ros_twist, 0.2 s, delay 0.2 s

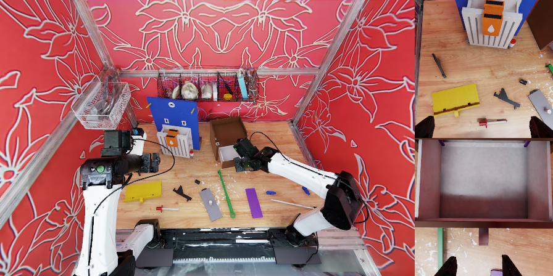R 298 -99 148, 49 11 -86, 21 -98 -1, 46. L 207 300 330, 63 -5 -78, -8 -100 0, 93. Camera -153 63 862, 66 0 -75, -1 -100 -1

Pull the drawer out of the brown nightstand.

right_twist: {linear: {x: 0.026, y: 0.008, z: -0.038}, angular: {x: 0.04, y: -0.05, z: 0.00}}
right_gripper: {position: 0.045}
left_twist: {linear: {x: 0.000, y: 0.000, z: 0.000}, angular: {x: 0.00, y: 0.00, z: 0.00}}
left_gripper: {position: 0.093}
